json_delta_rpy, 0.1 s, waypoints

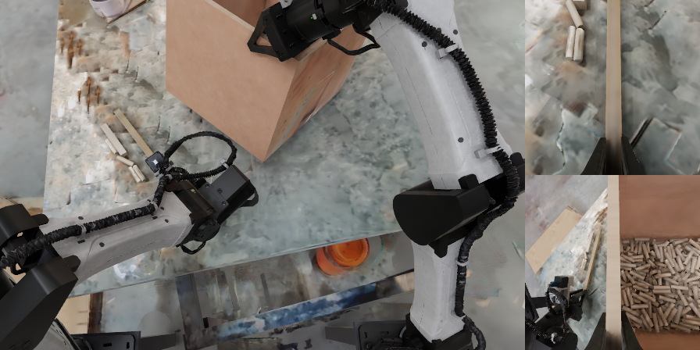R 433 -28 304, 25 64 -72, 72 -62 -31, 10. L 288 126 29, 51 33 -79, 59 -80 5, 14. Camera 45 -10 741, 37 -4 -93, -4 -100 2

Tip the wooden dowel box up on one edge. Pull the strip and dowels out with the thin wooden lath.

{"right": {"position": {"x": -0.1, "y": 0.0, "z": -0.1}, "grip": 0.00}, "left": {"position": {"x": 6.7, "y": -10.9, "z": 2.5}, "rotation": {"roll": 2.3, "pitch": 1.5, "yaw": 0.1}, "grip": 0.00}}
